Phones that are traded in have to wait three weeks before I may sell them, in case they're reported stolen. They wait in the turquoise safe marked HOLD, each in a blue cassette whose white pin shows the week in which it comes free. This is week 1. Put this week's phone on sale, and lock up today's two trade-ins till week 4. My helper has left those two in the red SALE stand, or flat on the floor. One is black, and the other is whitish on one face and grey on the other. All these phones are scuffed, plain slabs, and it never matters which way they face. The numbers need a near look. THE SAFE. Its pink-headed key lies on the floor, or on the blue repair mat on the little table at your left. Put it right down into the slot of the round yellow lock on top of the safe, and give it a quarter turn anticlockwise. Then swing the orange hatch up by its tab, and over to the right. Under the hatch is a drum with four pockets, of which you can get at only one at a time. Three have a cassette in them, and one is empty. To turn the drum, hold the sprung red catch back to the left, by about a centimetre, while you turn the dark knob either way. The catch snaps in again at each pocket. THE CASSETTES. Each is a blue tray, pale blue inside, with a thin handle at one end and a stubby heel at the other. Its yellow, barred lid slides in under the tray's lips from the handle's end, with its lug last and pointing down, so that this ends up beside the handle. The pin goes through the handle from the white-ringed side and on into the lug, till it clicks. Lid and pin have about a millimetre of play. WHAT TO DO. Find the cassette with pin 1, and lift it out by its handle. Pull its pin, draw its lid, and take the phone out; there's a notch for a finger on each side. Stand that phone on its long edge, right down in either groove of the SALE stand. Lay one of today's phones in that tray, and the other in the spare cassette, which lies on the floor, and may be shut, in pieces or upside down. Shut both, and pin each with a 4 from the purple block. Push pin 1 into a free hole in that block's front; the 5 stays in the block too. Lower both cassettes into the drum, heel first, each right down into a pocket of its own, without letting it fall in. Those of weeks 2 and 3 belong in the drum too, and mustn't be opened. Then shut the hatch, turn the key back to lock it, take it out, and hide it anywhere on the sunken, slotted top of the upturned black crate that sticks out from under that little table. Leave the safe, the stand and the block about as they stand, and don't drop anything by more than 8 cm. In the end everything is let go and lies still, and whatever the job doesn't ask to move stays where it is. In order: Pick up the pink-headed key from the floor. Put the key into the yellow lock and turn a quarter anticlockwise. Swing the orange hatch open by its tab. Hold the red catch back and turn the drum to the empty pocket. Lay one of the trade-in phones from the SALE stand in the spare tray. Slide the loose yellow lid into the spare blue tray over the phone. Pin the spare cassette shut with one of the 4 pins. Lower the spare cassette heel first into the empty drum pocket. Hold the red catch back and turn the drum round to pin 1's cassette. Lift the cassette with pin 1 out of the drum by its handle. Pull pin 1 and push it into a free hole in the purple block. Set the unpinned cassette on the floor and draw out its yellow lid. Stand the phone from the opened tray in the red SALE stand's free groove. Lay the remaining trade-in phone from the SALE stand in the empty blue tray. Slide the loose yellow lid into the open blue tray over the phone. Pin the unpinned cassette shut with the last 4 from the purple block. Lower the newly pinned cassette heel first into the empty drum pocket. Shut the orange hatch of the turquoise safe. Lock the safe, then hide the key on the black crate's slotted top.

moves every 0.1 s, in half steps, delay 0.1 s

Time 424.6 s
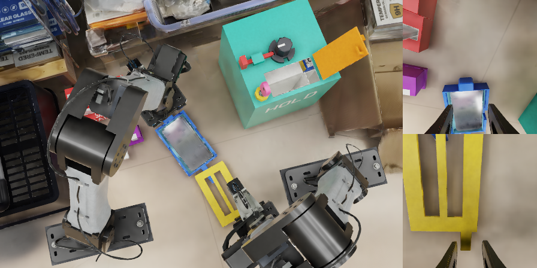C580 R530782248492598520585497553031 L479771313503600508582493557044

R496498494 L487538490490504509500
R498498495 L486536486491504507500
R496500494 L485536483491502507500
R497500497 L486534486492502508500
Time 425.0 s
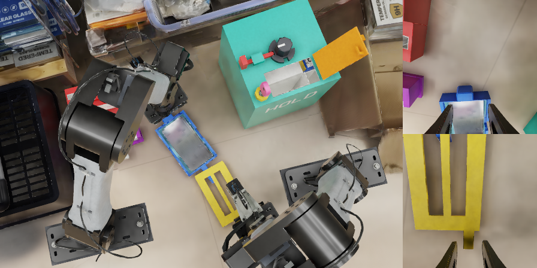C580 R529782248491598519585498553031 L479775314500600506583496556044

L488532488495502507500
L489532489495502507500
L488532486493502506500
L488526486493502506500
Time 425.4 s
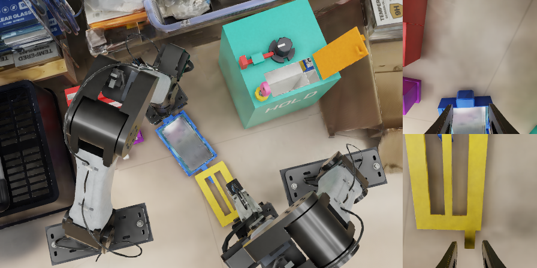C580 R529782248490598519585498553031 L479778314500600505583497556044

L489520485494502504500
L488516486496502505500
L489514485496502505500
L487516484494500504500
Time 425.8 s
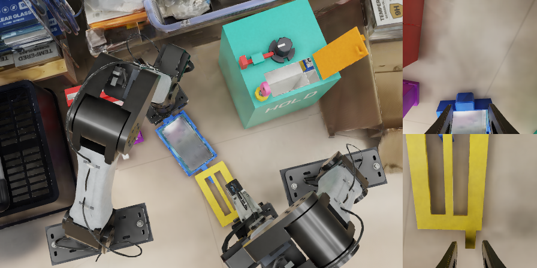C580 R529782247490598519585498553031 L479779314500600505583497556044

L488516482494500504500
L489514485494500504500
L490508487
L493506491
